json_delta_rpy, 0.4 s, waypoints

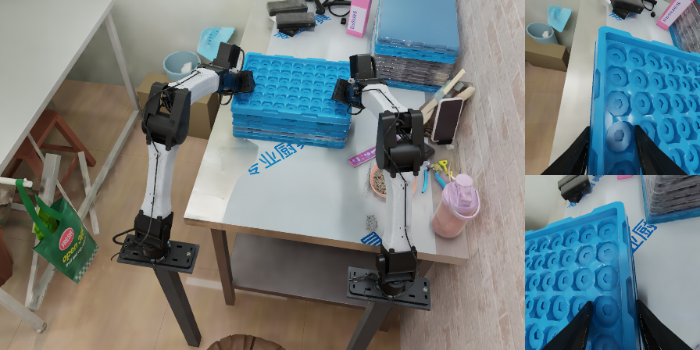R 570 -150 125, 67 21 -72, 0 -96 -28, 58. L 568 174 123, 68 -22 -70, 0 -96 29, 57. Camera -508 -74 1088, 60 11 -79, 17 -99 -1

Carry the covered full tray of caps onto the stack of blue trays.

{"right": {"position": {"x": -2.3, "y": -0.4, "z": -15.4}, "rotation": {"roll": -0.1, "pitch": 0.9, "yaw": -0.2}, "grip": 0.50}, "left": {"position": {"x": -1.8, "y": 0.6, "z": -14.7}, "rotation": {"roll": 0.4, "pitch": 0.4, "yaw": 0.0}, "grip": 0.50}}
